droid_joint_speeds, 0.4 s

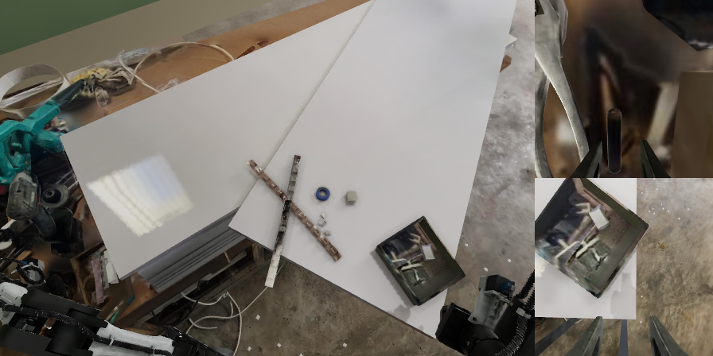R joints -6 79 99 -78 -2 -2, 307 -258 325, 53 -2 -85, -5 -100 -1, 42. L joints 98 124 90 -48 13 37, -24 671 32, 21 18 -96, 86 -51 9, 34. Camera 97 52 970, 46 21 -86, 42 -91 0

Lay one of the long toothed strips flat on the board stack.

[0.00, 0.00, 0.00, 0.00, 0.00, 0.00, 0.55, -0.01, -0.36, 0.42, -0.75, -0.01, -0.03, 0.56]
